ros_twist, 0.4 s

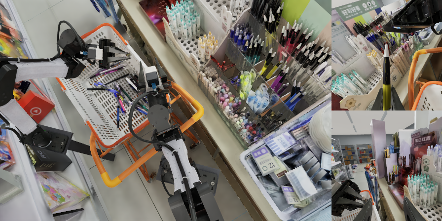R 292 -133 282, 88 42 22, 45 -89 -9, 42. L 339 -22 215, 4 -100 3, -86 -4 -50, 9. Camera -11 -356 907, 25 20 -95, 25 -96 -14

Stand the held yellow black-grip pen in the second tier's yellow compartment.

right_twist: {linear: {x: 0.042, y: 0.116, z: -0.041}, angular: {x: -0.11, y: -0.01, z: 0.19}}
right_gripper: {position: 0.042}
left_twist: {linear: {x: -0.003, y: -0.012, z: 0.000}, angular: {x: -0.04, y: 0.01, z: -0.04}}
left_gripper: {position: 0.000}
